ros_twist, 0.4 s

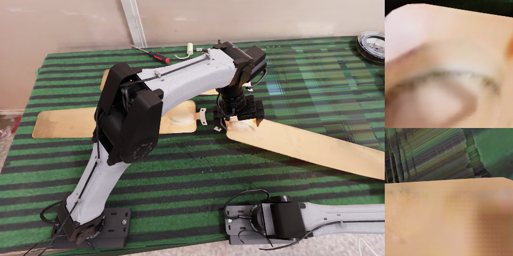R 104 -676 64, 69 12 -72, -23 -90 -37, 95. L 264 -196 86, -21 -36 -91, -5 -93 38, 95. Camera -5 -33 587, 46 -2 -89, -2 -100 1

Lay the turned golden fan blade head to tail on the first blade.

right_twist: {linear: {x: 0.051, y: 0.076, z: 0.022}, angular: {x: 0.10, y: 0.00, z: 0.06}}
right_gripper: {position: 0.094}
left_twist: {linear: {x: 0.015, y: 0.068, z: 0.017}, angular: {x: -0.01, y: -0.05, z: 0.04}}
left_gripper: {position: 0.095}
